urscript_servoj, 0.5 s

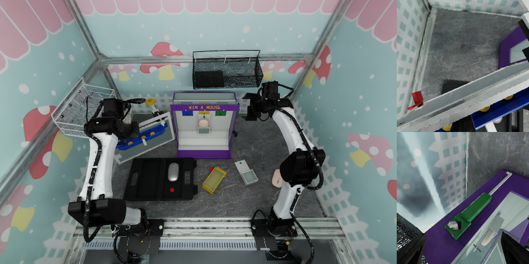R joints 6 111 115 -48 -18 95, 517 -202 279, 65 38 -66, -72 2 -70, 89. L joints 6 82 96 -70 1 0, 338 340 296, 56 5 -83, 11 -99 1, 0. Camera -126 37 881, 62 1 -78, 0 -100 -1
servoj([0.0980, 1.9399, 2.0117, -0.8396, -0.3204, 1.6572]) # right
rq_move(10) # right
servoj([0.0967, 1.4279, 1.6793, -1.2247, 0.0093, -0.0057]) # left
rq_move(255) # left

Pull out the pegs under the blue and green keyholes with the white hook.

servoj([0.0980, 1.9399, 2.0127, -0.8396, -0.3167, 1.6572]) # right
rq_move(9) # right
servoj([0.0855, 1.3616, 1.6348, -1.2514, 0.0036, 0.0043]) # left
rq_move(254) # left
